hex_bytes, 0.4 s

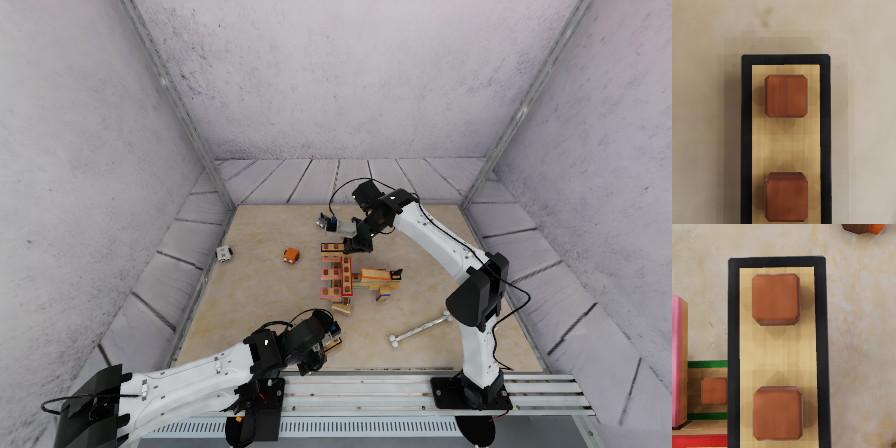R 33 575 399, -51 86 3, 0 -4 100, 31. L -50 735 147, 41 89 22, 48 0 -88, 57. Camera 784, 0 76 65, 100 0 0

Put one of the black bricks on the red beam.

8548147827E882A7E5FFF7F57F18BB80B7E77EE617
